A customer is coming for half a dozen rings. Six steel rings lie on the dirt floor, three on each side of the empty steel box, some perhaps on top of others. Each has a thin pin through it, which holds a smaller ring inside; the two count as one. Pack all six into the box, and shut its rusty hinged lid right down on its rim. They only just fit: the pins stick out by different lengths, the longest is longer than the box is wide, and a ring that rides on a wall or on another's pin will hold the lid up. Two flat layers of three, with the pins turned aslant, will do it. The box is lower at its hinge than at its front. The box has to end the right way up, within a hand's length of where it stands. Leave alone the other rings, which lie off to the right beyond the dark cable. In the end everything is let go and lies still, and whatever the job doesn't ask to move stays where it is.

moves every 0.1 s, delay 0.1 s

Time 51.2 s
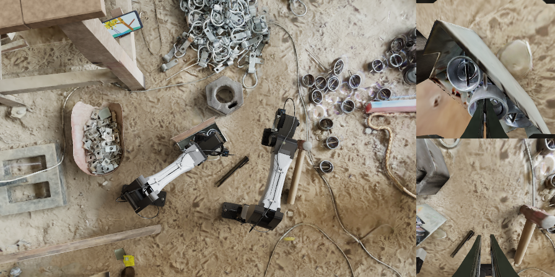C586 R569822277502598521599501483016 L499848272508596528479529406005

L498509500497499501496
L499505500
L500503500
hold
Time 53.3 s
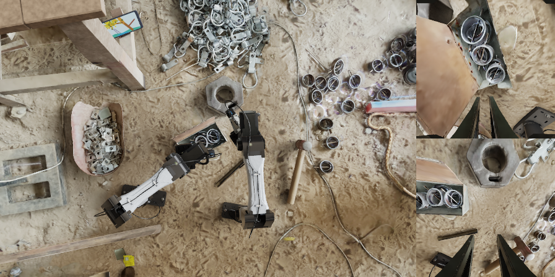C586 R533812281495596527577486562038 L480828262506595530523528407018

R430488503503437483500 L424486496492442479500
R430494504503436483500 L427485502493446480500
R429497505504436483500 L430483506494451481500
R432504506506438484500 L435487508495457486500
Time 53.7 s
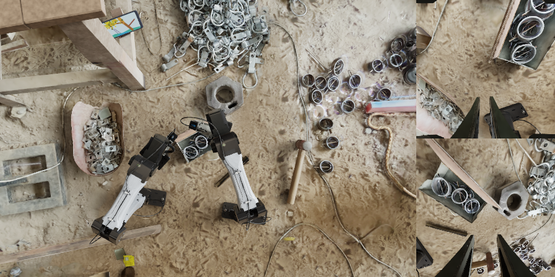C586 R508807282491596526521476595038 L450822264504596528580514441018

R435509506506441485500 L440489511497462489500
R454515502503453487500 L459495506498475493500
R469519499501464489500 L474503500496484496500
R485514498500478492500 L491502497497494497500
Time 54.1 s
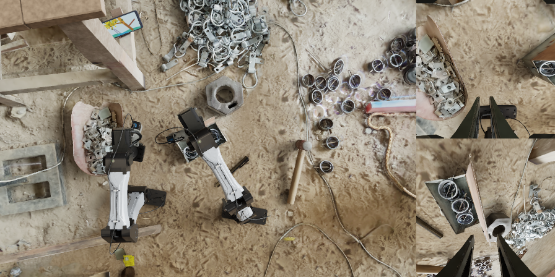C586 R490809283489596525470473591038 L430821266502597525598504479018

R491507499501487495500 L497500497498498498500
R494503499501493498500 L501499497
R494502499501495499500 L501499498
R494502498501496499500 L501499498
